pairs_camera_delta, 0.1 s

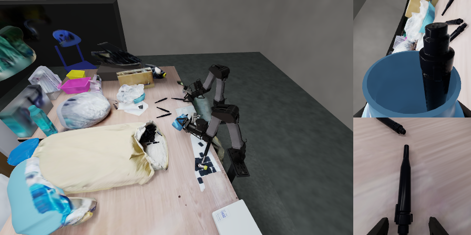R 77 -175 1563, -79 32 52, 21 -66 72, 49. L 24 32 1201, -79 -39 47, 28 45 85, 83. Camera 954, 0 -73 -68

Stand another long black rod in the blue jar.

R: position x=+0 y=+10 z=+5 rotation rx=+0.4 ry=+0.1 rz=+0.0 grip=+1 | L: grip=-41
